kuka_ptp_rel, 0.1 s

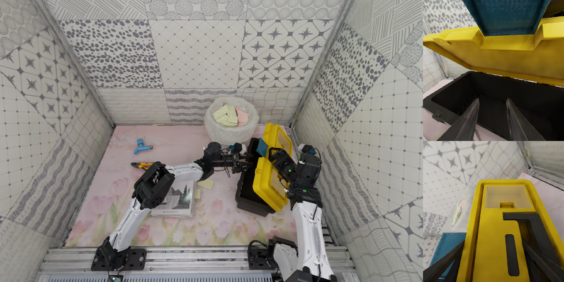R joints -15 53 43 -15 -22 41, 326 -334 248, 90 12 -41, -24 -66 -71, 86. L joints -44 139 98 39 40 4, 359 -240 173, 2 -100 -2, -100 -2 -1, 46. Camera -113 -58 887, 63 0 -77, -1 -100 0

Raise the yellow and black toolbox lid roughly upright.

R: PTP_REL {A1 0.01, A2 -0.06, A3 0.12, A4 0.03, A5 -0.29, A6 0.39}
R: GRIP(45.3)
L: PTP_REL {A1 -0.10, A2 0.94, A3 -0.14, A4 0.90, A5 -0.29, A6 -0.01}
L: GRIP(45.0)
